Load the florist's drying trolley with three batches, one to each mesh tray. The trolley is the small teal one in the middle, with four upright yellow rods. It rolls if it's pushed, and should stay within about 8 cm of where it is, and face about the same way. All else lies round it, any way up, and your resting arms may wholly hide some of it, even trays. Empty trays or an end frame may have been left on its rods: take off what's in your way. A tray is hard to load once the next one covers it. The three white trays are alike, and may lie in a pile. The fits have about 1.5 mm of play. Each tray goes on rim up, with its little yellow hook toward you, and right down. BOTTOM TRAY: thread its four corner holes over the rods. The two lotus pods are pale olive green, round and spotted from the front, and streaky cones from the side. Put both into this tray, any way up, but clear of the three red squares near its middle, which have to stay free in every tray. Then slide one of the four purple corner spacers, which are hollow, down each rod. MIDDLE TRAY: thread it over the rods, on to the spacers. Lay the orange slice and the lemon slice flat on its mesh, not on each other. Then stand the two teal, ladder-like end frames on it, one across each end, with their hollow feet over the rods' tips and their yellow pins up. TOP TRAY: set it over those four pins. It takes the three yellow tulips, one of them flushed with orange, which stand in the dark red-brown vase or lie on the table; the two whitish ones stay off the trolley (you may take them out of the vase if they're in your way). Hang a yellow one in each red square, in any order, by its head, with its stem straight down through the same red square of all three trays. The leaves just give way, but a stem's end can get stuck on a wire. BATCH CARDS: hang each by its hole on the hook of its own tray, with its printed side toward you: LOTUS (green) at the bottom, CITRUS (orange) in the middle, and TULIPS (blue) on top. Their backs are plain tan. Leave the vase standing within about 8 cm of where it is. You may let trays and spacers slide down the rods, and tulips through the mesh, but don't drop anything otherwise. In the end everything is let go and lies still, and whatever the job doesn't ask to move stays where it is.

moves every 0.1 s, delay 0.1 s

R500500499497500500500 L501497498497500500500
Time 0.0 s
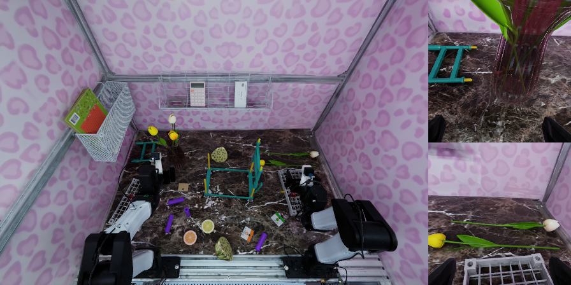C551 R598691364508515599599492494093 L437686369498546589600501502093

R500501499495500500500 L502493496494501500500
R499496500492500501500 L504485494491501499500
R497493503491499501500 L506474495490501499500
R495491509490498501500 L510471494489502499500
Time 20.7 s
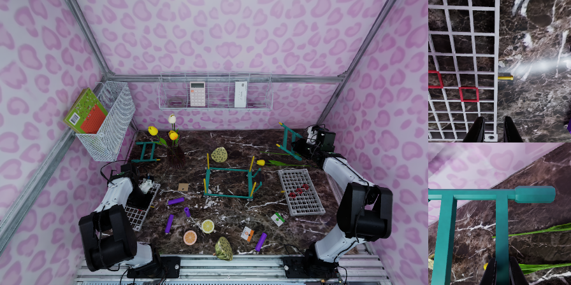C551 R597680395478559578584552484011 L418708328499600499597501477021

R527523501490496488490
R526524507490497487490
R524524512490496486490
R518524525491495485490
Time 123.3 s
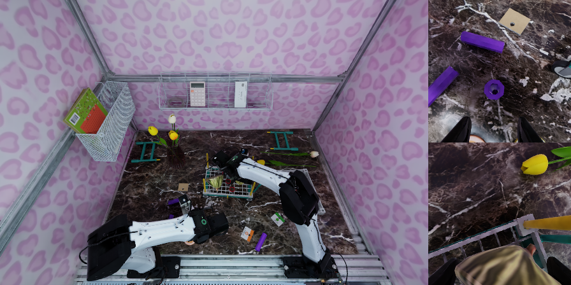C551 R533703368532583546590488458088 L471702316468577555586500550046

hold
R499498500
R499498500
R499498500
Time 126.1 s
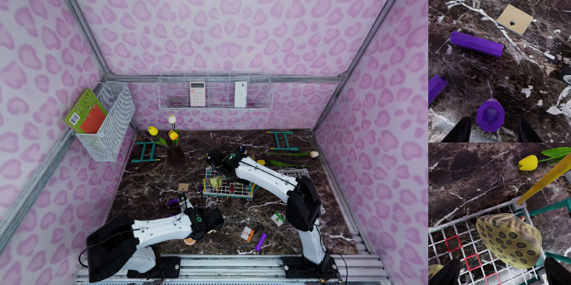C551 R527687359530584546590491458081 L469708321470577556587498549046

R501463488502501506483 L499508508
R502461487502501507483 L499508507
R504464488501501507491 L499508506
R505462486501501508488 L498507505500500501500
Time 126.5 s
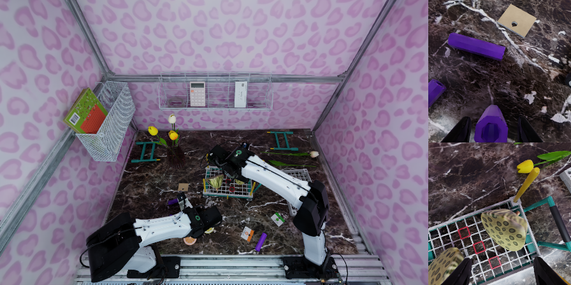C551 R527676356523584549591500458061 L467710322470577556587498550046

R505462484501501509488 L498506504
R505468485500501507493 L498505503
R504475481498501509495 L499505502
R504483477495501510495 L500504502
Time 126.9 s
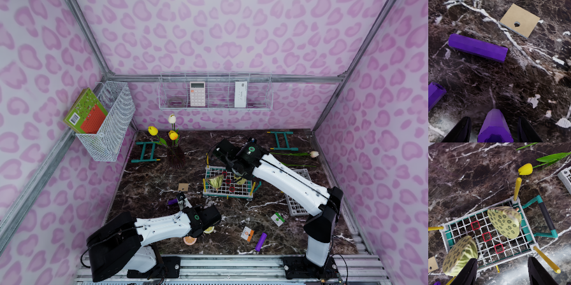C551 R528663352514585551590511457049 L466711323469577556587499550046

R508504471489501509500 L501503503
R511522467484502506500 L501503502
R509528474485502503500 L500503502
R508533476484503501500 L500502502500499501460
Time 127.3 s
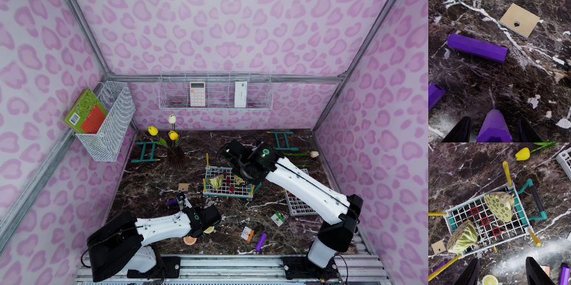C551 R530661343506589545588516456046 L467712323469577556587499550046

R510535475484503501500 L500501502500499501460
R512534474485503501500 L501500501500500500476
R512532473485504502500 L501500501500500500482
R511531473485504503500 L501500500500500500482
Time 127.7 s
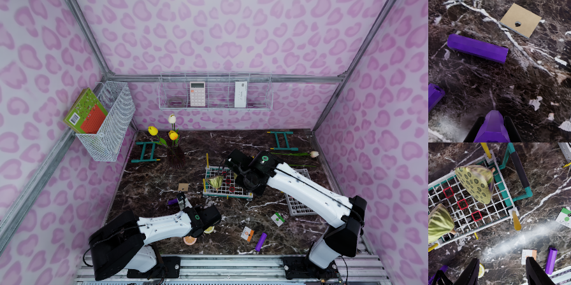C551 R534670334507595530588509453046 L466712323468577556587500550019

R511530475486505503500 L501500500500500499482
R510532472486505504500 L501500500
R507532471486505505500
R505528474488504505500
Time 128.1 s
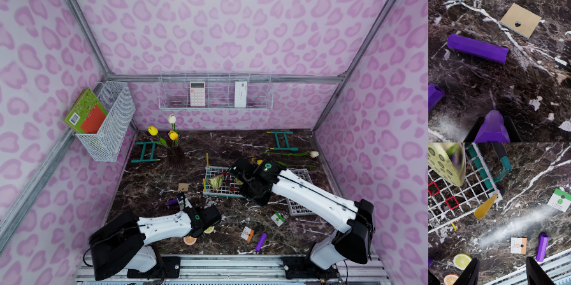C551 R538679325505598517586505449046 L466712323468577556587500550019

R502528473488504506500
R501529470489503507500
R501528470489503507500
R501528469489502507500 L499497499499500501490
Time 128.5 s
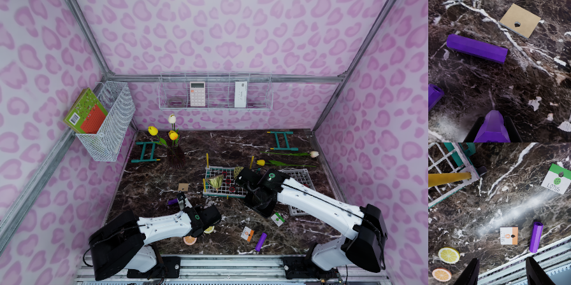C551 R541687316500600506584504446046 L466712323468577556587499550019

R500528468490502508500 L497494497
R501528468490501507500 L496492497498500503490
R503529469490501506500 L496485497498500503490
R503527473491501506500 L498480498
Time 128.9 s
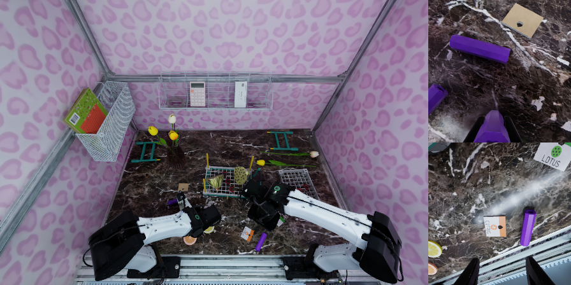C551 R543695306493600497583505445046 L466712323467577555587501550019

R504527475492501505500 L498478498
R501519482494501503500 L497484497
R500516487495501502500 L499486498
R500516490496501501500 L501486499500500500490
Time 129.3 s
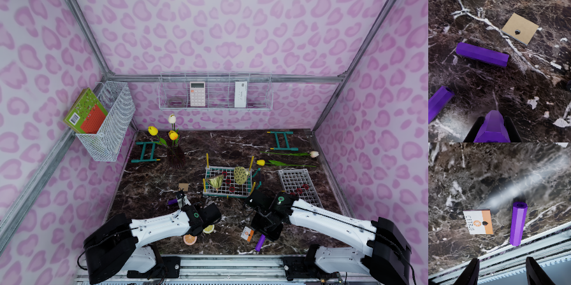C551 R544701299488599492583505444046 L465707323467577555587502550019

R504518489496501499500 L504484501501500498490
R505517490496501499500 L504485501502500497490
R503513492497501499500 L503487500
R504512494497500498500 L502491500
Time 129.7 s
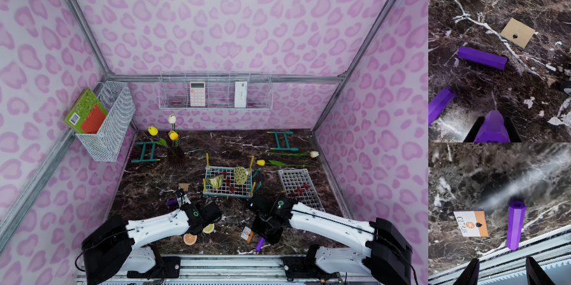C551 R545705296487599490582505443046 L466704323467577555587501550019

R504512493497500498500 L501493500
R505513493496500497500 L501494500
R507513492496500496500 L502494500
R506511493496500496500 L502494499
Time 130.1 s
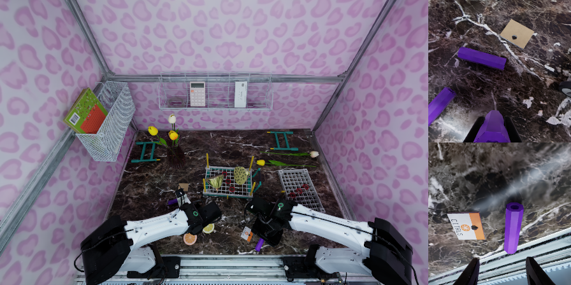C551 R545707295487599490582505444046 L466704323468577555587501550019

R505510494496500496500 L501495500
R505509495496500497500 L500497500
R505508495496500497500
R505508495496500496500
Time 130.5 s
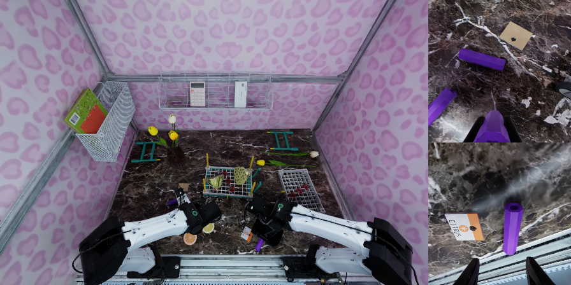C551 R545708295487599489582505444046 L466702323468577556587500550019

R505508495496500496500
R505507496497500496500
R504505496498500498500
R503502498
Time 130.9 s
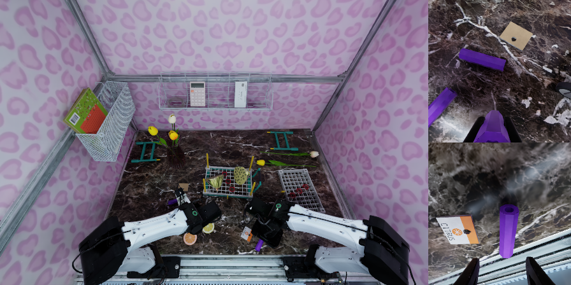C551 R546710294489599487583501444046 L466702323468577556586500550019

hold
hold
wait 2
L501490504498501504490
L501481507495503507490
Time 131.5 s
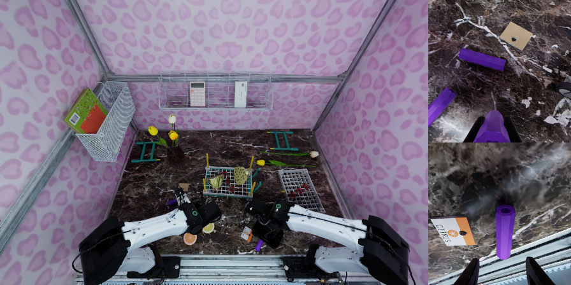C551 R547710294490599486583501444046 L466702323468577556586500550019

L502468513493504511490
L498463515490506515490
L496458517488506517490
L494455517488507517490
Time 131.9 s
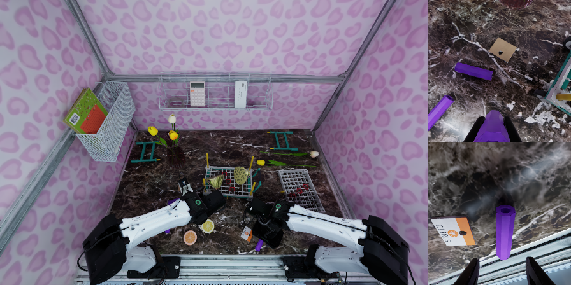C551 R547710294490599486583501444046 L470690329467577555587504548019

L496456519488507515490
L497457520489508513490
L505464526490509508490
L512471532492510503490
